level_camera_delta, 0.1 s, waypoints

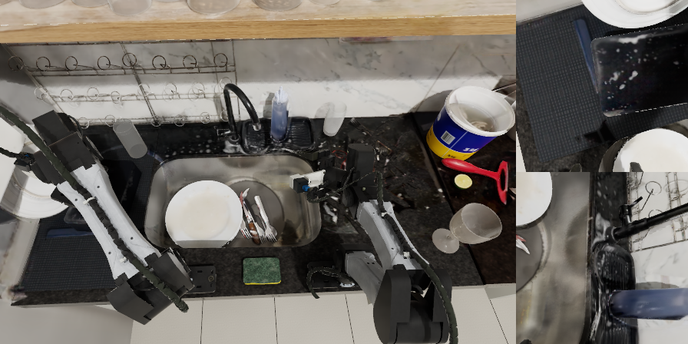R 118 706 431, -71 44 56, 1 -78 62, 84. L -404 590 294, -51 85 10, 22 1 98, 29. Camera 872, 0 86 51, 100 0 0

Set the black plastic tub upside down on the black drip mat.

done
